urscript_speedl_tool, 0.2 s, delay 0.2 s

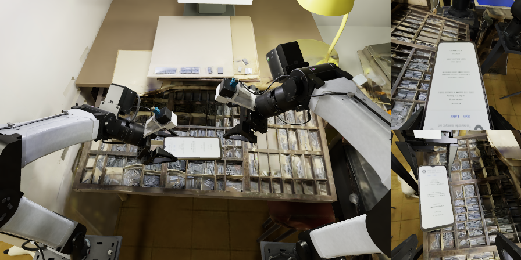R 91 501 387, -67 73 17, 15 -10 98, 94. L -58 589 359, 85 52 -3, 2 -8 -100, 77. Camera 736, 1 82 58, 100 -1 0

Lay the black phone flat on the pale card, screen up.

speedl(in_tool([-0.086, 0.074, -0.053, -0.38, -0.08, 0.56]), a=5) # right
rq_move(26) # right
speedl(in_tool([-0.003, -0.014, -0.114, 0.61, 0.00, -0.32]), a=5) # left
rq_move(76) # left
